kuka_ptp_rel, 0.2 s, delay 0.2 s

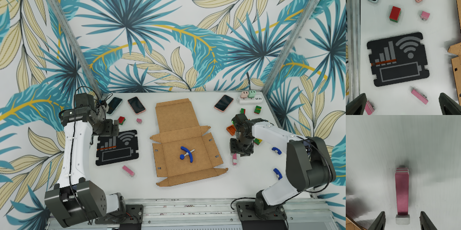R joints 11 90 55 -54 0 23, 253 -255 50, -1 0 -100, -20 -98 0, 43. L joints 14 75 78 -68 6 13, 294 359 231, 41 0 -91, 0 -100 0, 93. Camera -128 65 859, 62 0 -78, -2 -100 -2

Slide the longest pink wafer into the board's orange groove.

R: PTP_REL {A1 0.37, A2 0.97, A3 -1.07, A4 2.10, A5 0.43, A6 -0.09}
R: GRIP(41.8)
